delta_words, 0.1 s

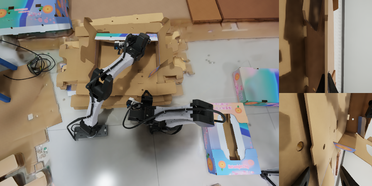R 67 898 335, 3 40 92, 2 -92 40, 50. L -48 800 682, -38 34 86, 0 -93 37, 3. Camera 1017, 3 93 36, 100 -3 0

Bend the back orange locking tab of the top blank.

R right 4 down 2 away 8 tipnear 1 tipright 2 open 1 L left 2 up 1 away 1 tipaway 0 close 3
